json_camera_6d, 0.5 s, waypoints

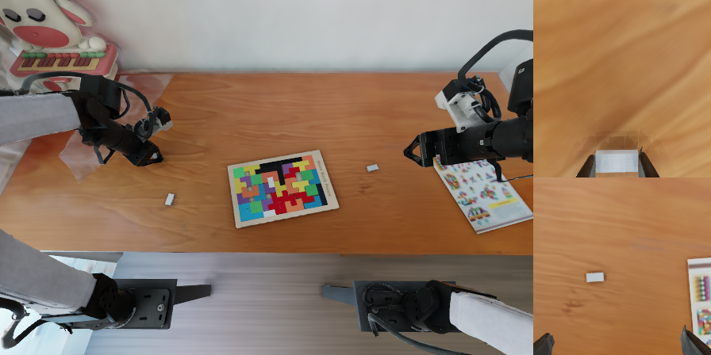R 346 -61 475, -9 -3 100, 98 -16 8, 92. L -309 -61 618, 17 22 96, 77 58 -27, 29. Camera 558, 0 -42 -91
{"right": {"position": [0.346, -0.061, 0.475], "rotation": [-0.158, -0.986, -0.044, 0.984, -0.161, 0.081], "gripper": 0.092}, "left": {"position": [-0.309, -0.061, 0.618], "rotation": [0.618, -0.783, 0.071, 0.768, 0.582, -0.266], "gripper": 0.029}}

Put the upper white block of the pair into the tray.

{"right": {"position": [0.346, -0.061, 0.475], "rotation": [-0.158, -0.986, -0.044, 0.984, -0.161, 0.081], "gripper": 0.091}, "left": {"position": [-0.107, -0.052, 0.583], "rotation": [0.856, -0.514, 0.059, 0.504, 0.801, -0.323], "gripper": 0.023}}
